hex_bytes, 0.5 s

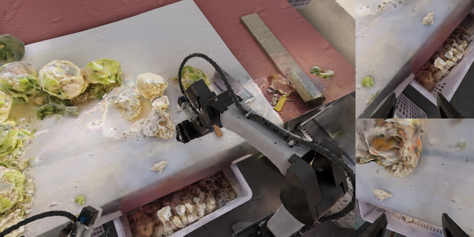R 41 651 266, -36 93 2, 82 30 48, 74. L -209 619 -17, 28 77 58, 90 0 -44, 57. Camera 746, 1 89 45, 100 -1 0

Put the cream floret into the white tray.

ACE82A8E17BB885B19226800800800800800800624
